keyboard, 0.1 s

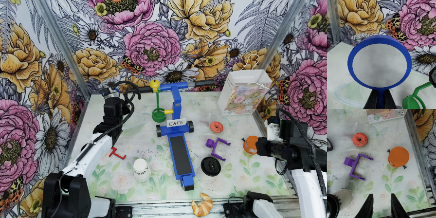R 407 622 325, 8 81 58, 99 1 -14, 26. L -217 604 546, -14 33 93, 92 -31 25, 11. Camera 860, 0 77 64, 100 0 0

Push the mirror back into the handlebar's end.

L> d2 r4 w3 i1 x11
